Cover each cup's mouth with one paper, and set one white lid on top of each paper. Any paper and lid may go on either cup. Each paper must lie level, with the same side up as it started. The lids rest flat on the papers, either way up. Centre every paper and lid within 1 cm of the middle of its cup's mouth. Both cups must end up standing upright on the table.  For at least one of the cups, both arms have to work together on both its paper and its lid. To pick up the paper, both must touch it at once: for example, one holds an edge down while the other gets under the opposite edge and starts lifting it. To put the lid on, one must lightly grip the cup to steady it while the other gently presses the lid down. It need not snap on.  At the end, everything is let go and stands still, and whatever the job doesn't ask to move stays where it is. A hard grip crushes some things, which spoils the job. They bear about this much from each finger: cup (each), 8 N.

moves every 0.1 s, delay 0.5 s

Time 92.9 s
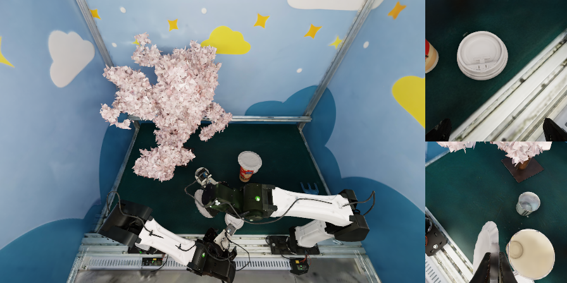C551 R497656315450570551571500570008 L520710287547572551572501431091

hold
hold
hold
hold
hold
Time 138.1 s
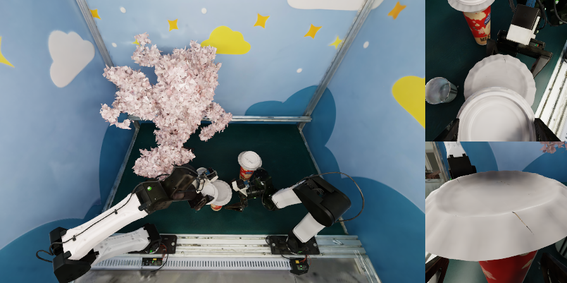C551 R517693325402515485486506599091 L501666321561571534548501412071

R491494509502504504500
R490494508502504504500
R492495509502504504500
R494493510503504503500
R495492510503503503500
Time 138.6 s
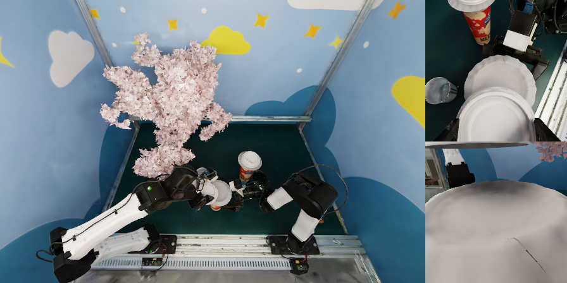C551 R513692325401509486487505599091 L501666321561572534548501412071

R496493510503503502500
R496494510503503502495
R496495509503503502495
R497496508503503502495
R498498505501502501495
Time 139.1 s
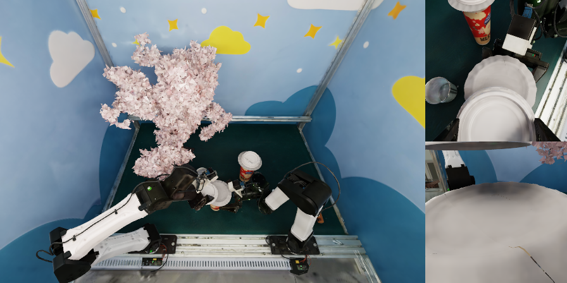C551 R511692324401507486487506599091 L501666321561572534548500412071

R500500503500501500495
R500500501500501500495
R500500500500500500495
hold
hold
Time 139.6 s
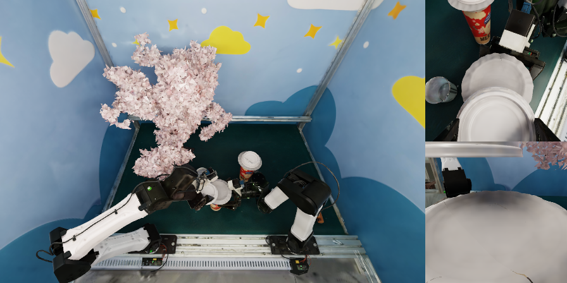C551 R510691326401506488488503599085 L501667321561572534548500412071

hold
hold
hold
hold
hold
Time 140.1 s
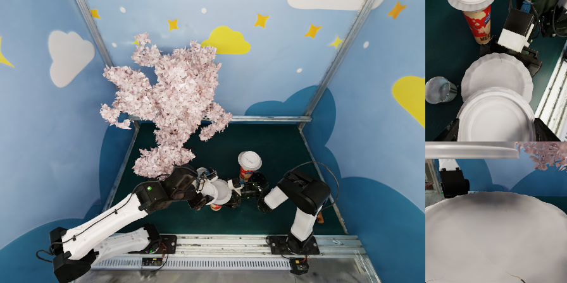C551 R510690327401505489489502599079 L501667321561572534548500412071

hold
L513502507
L526504515
L531502517
L531498518502500497500
L529491517504500494500
L522490514505500493500
L518494511504500494500
L512494507503500495500
L508495504503500496500
L506496502502500497500
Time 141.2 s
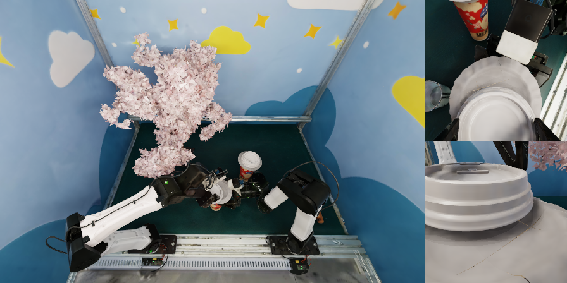C551 R510690327401505489490503599079 L508673325557576530547499412071

L505496502
L504497502
L504500502
L503503501
L503504501
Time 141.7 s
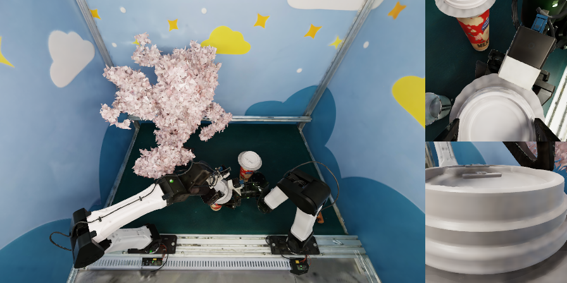C551 R510690327401505490490503599079 L512673327560573532548499412071

L502504501
L500505500
L499506499
L498507498
L497508498
